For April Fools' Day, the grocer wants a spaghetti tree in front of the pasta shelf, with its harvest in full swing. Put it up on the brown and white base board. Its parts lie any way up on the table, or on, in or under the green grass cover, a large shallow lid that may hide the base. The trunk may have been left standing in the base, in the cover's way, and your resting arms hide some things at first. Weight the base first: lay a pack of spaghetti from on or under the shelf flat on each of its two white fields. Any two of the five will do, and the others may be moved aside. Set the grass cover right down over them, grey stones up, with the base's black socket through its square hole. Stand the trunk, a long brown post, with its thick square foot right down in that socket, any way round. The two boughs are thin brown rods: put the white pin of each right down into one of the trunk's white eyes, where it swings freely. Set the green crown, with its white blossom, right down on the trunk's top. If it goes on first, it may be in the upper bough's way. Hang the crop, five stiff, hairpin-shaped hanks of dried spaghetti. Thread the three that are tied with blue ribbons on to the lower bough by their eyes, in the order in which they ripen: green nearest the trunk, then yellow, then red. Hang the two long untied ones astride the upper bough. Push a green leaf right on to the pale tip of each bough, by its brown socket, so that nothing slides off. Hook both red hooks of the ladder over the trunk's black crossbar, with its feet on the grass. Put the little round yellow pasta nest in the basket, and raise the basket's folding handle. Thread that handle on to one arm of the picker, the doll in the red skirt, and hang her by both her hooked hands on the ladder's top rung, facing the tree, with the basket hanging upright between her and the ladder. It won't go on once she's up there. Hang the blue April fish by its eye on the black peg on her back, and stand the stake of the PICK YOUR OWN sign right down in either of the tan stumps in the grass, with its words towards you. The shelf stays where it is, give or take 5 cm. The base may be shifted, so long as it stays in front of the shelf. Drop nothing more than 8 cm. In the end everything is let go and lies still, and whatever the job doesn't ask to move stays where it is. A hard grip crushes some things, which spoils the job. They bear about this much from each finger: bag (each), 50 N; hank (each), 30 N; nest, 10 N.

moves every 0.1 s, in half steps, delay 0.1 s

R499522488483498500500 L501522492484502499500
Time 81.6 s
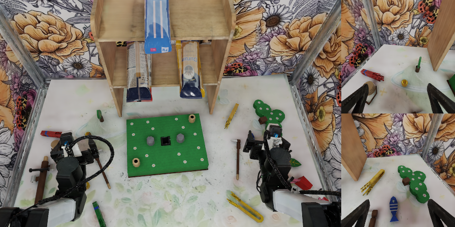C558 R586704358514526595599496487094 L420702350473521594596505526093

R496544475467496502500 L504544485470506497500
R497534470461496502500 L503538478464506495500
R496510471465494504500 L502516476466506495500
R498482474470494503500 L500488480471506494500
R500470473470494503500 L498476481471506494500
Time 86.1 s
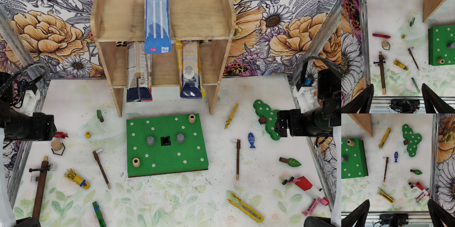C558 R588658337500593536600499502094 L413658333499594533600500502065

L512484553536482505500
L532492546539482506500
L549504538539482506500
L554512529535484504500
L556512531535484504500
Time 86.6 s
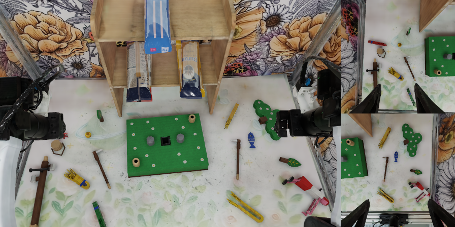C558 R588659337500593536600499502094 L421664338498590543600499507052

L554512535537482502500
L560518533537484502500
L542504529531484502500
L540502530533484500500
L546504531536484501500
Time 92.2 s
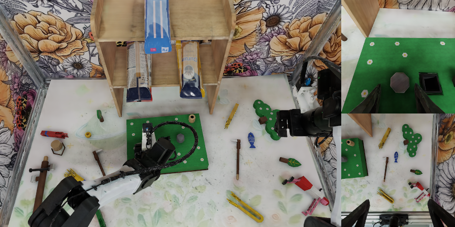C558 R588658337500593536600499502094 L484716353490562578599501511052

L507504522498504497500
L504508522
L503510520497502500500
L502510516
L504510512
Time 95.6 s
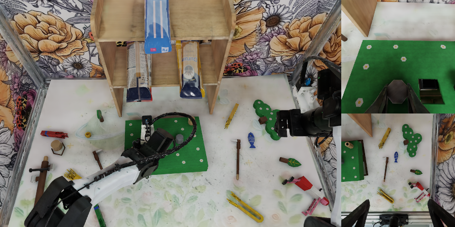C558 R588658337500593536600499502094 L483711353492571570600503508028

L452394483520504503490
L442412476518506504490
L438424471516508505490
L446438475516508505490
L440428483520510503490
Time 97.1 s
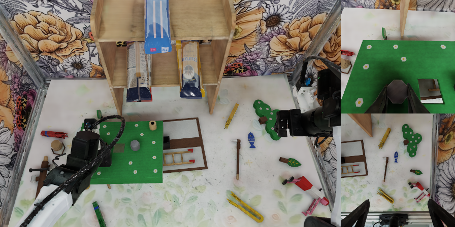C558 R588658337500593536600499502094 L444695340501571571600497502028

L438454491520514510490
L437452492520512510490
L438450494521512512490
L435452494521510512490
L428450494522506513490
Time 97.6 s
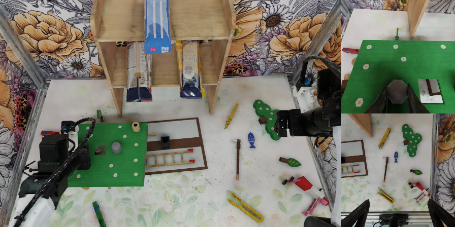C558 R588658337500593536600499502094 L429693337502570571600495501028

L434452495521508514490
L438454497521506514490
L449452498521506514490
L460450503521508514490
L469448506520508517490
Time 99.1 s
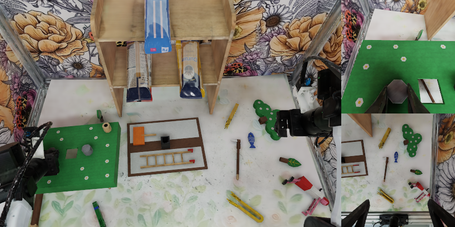C558 R588658337500593536600499502094 L408692332499569573599493507028

L489446518520504520490
L489446518520504520490
L489448518519504518490
L490450517520502517490
L491456514518500514490
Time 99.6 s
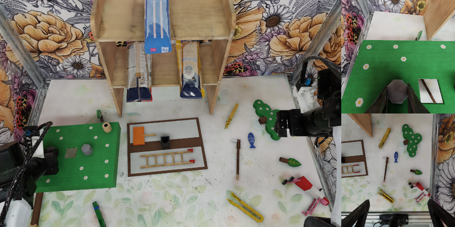C558 R588658337500593536600499502094 L408690333499567574600496506028

L493468510513500510490
L492486506505498506490
L495498504
L498502501
L500504500
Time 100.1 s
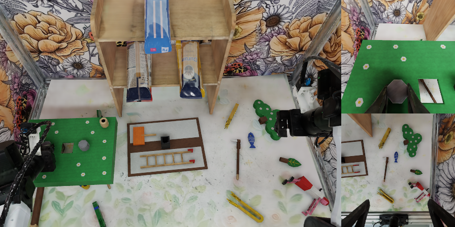C558 R588658337500593536600499502094 L407685334495562579600501506028

L501504502
L503504500
L503506500
L502506499
L500506500
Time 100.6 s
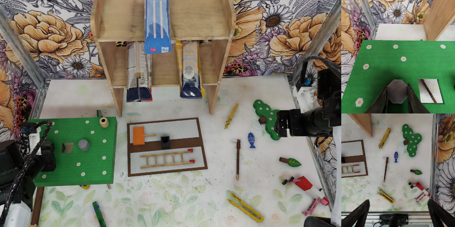C558 R588658337500593536600499502094 L407685334495562578600502506028

L500504500
hold
hold
hold
hold
R489504508502490499467
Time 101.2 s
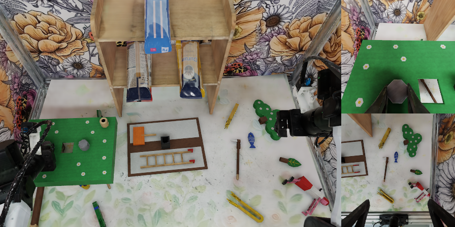C558 R588658337500593536600499502094 L407685335495562578600502506028

R476508515506482498467
R468512521509474498482
R460510527512470499500
R445520524510462500500
R430534520507456500500
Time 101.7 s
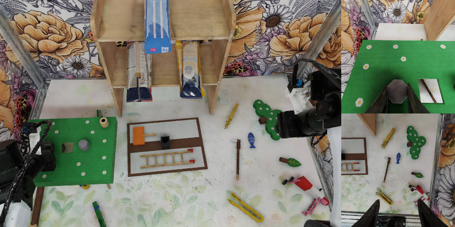C558 R584661339498593537599498512061 L407685335495562578600501506028

R441530514504464499500
R438532517506462501500
R435534516506460501500
R444530512503466500500
R435532514503460500500
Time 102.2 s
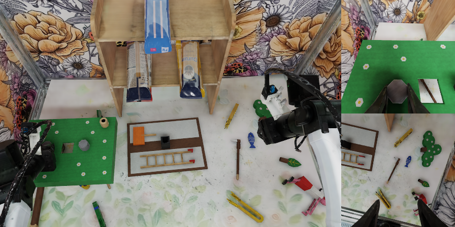C558 R573669340491593535594496535061 L407685334495563578600501506028

R434536515504458502500
R444536512501464502500
R436538511501462502500
R431540512503458500500
R440540510500464500500
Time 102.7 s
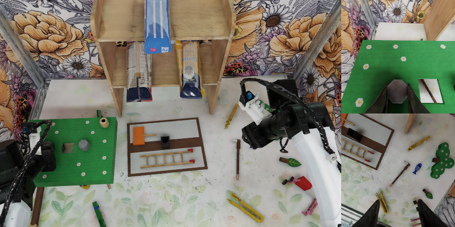C558 R562675341484593533584495554061 L407685334495563578600501506028

R434548509498462501500
R432552513498458501500
R443550510496466501500
R433556510494460499500
R430558510496458501500
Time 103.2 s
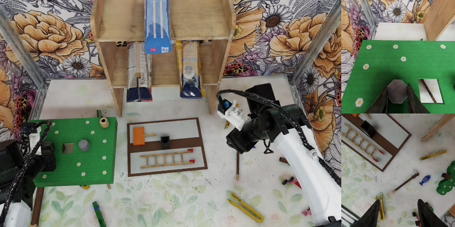C558 R551682341479593529570493572061 L407685334495563578600501506028

R440550507496464501500
R436556505493462500500
R432558506494458499500
R442550503496464501500
R436554501494460499500
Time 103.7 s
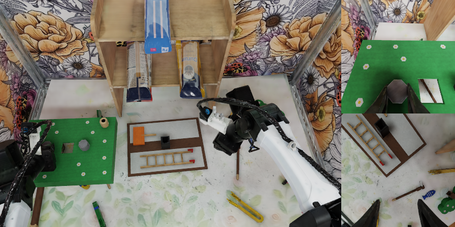C558 R541690342475594523552493585061 L407685334495563578600501506028

R433556500493458500500
R443550500493464500500
R434554499493460500500
R430548503496456501500
R441536504497464502500
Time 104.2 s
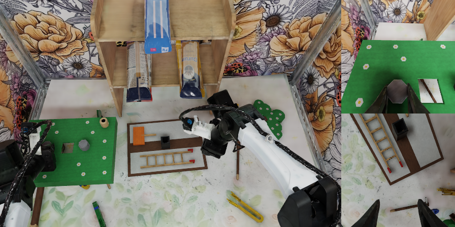C558 R531699342474595514532495595061 L407685334495563578600501506028

R436544501494462502500
R436550498493460500500
R446540498494466502500
R445544494493466500500
R451540492490470500500
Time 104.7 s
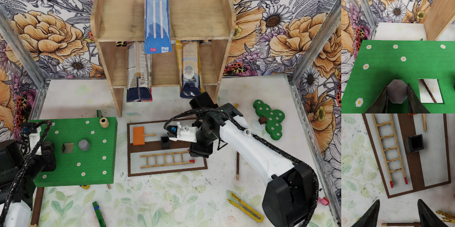C558 R520707343473596507510495599061 L407685334495563578600501506028

R449538496490472500500
R463534490490478500500
R472532483489482498500
R476528485490484500500
R473528488490484500500
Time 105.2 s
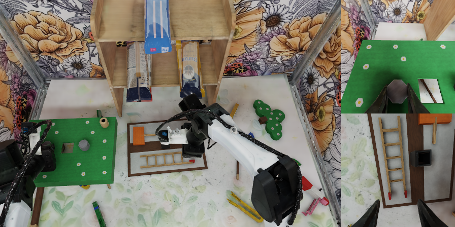C558 R514711344473596504498495600061 L407685334495563578600501506028

R475530486489484498500
R479526486489488498500
R482524486489490498500
R483522488489492498500
R483524490490492500500
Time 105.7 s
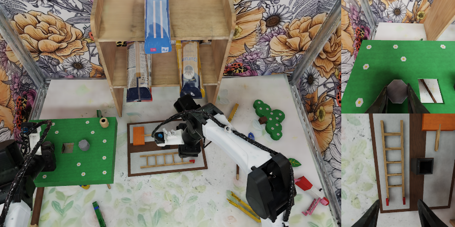C558 R511713344473596503492495600061 L407685334495563578600501506028

R483526490489492498500
R488526487489494498500
R488522487490494500500
R492518483489496498500
R492518483490496500500
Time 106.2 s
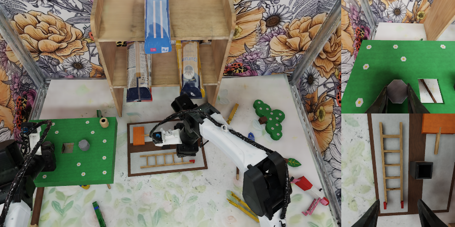C558 R509714345473596502490495599061 L407685334495563578600501506028

R494518485490496500500
R494518485489496498500
R494518485490496497500
R496512488492498499500
R498504491
R500496497
R503496500
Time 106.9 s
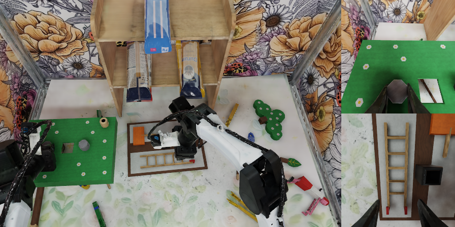C558 R508717343473596497488499599061 L407685334495563578600501506028

R502496503
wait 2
R488516507505502504500
R477534512508504507500
R478534511506504505500
R482542503
R486544501501504502500
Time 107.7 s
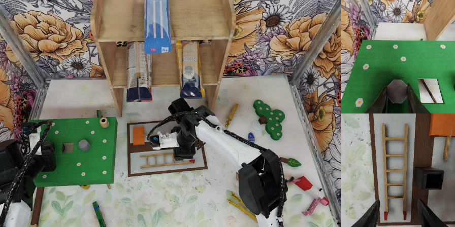C558 R506719344472596499488497599061 L407685334495563578600501506028

R492548496
R492546496497504500500
R493542498
R493538498
R495532496
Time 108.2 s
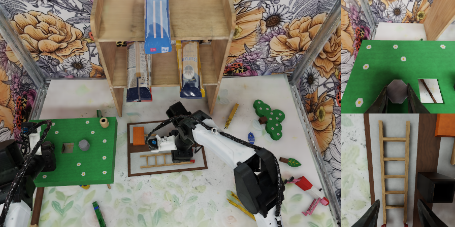C558 R505725344471596499488497599061 L407685334495563578600501506028

R497530492496504498500
R497530490495502496500
R499534486495502496500
R500532487495502496500
R502526489
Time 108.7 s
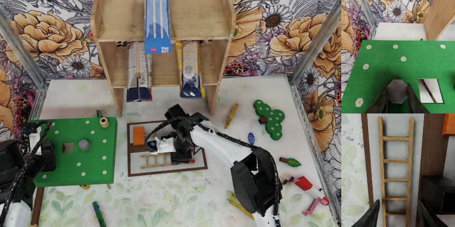C558 R504728343472596498487498599061 L407685334495563578600501506028

R501520494
R501518494496504498494
R501518494496504498494
R501518494496504498488
R501514494497502500488
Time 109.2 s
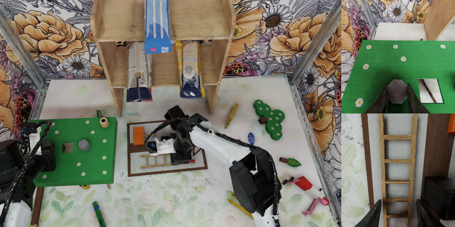C558 R504729342473596497488499599054 L407685334495563578600501506028

R500510497500502500488
R502510499500502497488
R503510498500502497488
R506510498500500497488
R508510497499500496488
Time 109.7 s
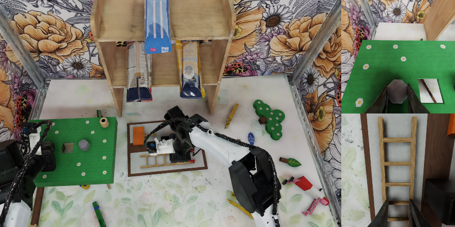C558 R503730342471596497489500599031 L407685334495563578600501506028

R508510494499500496488
R510510493498500494488
R510508490496500495490
R510508487495500494492
R514506492495500494494
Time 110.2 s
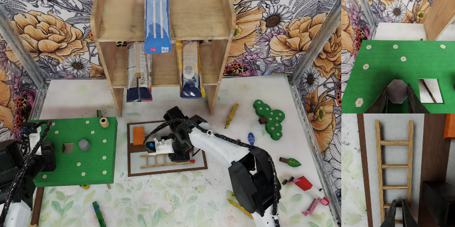C558 R502730343470595498488498599008 L407685334495563578600501506028

R512500499498500494495
R505496506
R503496508
R503496508
R500496507503500500504
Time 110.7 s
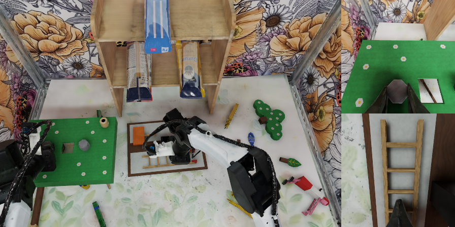C558 R503731341473596496488501599000 L407685334495563578600501506028

R500496507
R498496507
R498496507
R498496507
R498496507
R498496507
R498496507
R499496506
R499496506
R499496506
R500496503
R500496503
R496496501
R494496499
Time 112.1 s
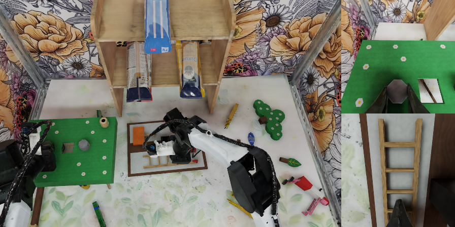C558 R504731341474596497488500599000 L407685334495562578600501506028

R496496501
R496496501
R496496501
R497496500
R496482498
R496466498
R496468498500500503540
R499474496498500501540
R503484490497500500540
R501484492497500500525
R500484493498500501517
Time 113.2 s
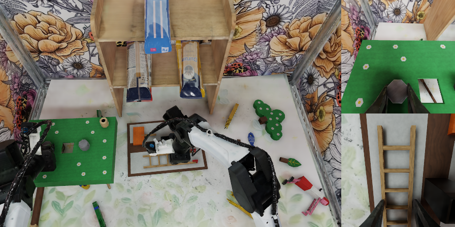C558 R503729342473596497488499599054 L407685334495562578600501506028

R499484496498500501505
R501488494
R499488496
R498490497
R508490504504498505500
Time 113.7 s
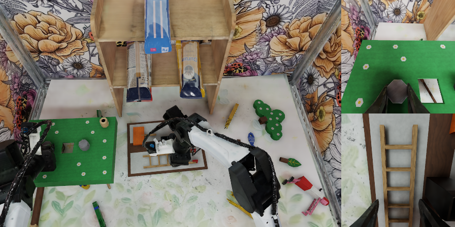C558 R504729342474597496488501599064 L407685334495562578600501506028

R517490510505496506500
R530496510505498506500
R532504506
R521510502
R510516500500498503500
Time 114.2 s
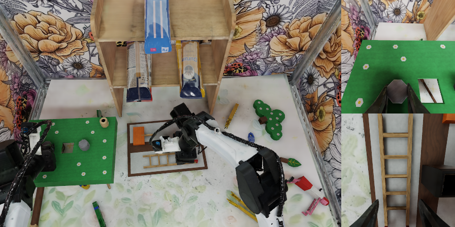C558 R509726343473596498489499599064 L407685334495562578600501506028

R504520499501500502500
R503520498
R504520495
R504520495498500501500
R504522492497500500500
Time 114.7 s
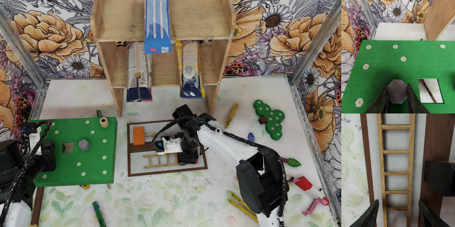C558 R510729343473596498489499599064 L407685334495562578600501506028

R504520495
R504518495
R504518495
R504516495
R502516496
R502516496
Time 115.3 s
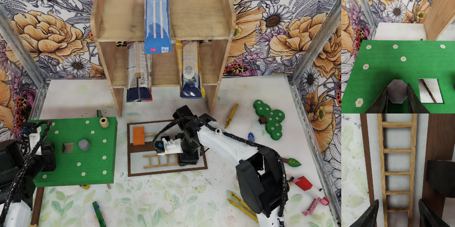C558 R511729343473596498489499599064 L407685334495562578600501506028

R502514496
R500510497
R499506498
R497504500
R499504498
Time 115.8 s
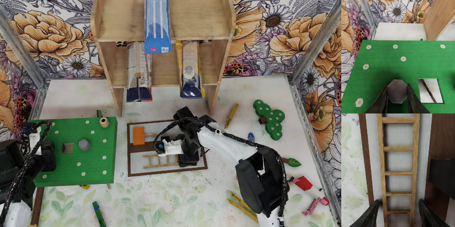C558 R511731342473596498489499599064 L407685334495562578600501506028

R499504498
R500504497
R500504497
R500504497
hold
R500504497
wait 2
R500504497497500500495
R502506499497500500495
R500504500499500498491
R502504499499500498491
R500504500499502498491
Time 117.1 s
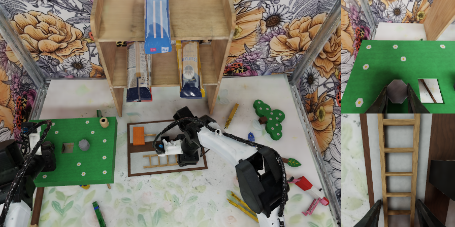C558 R511731342473596497489499599055 L407685334495562578600501506028

R500504500499502498492
R500504500499500498495
R500504500500500500495
hold
R500502503500502500506
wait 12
R502484499
R502464496
R502452493504500502500
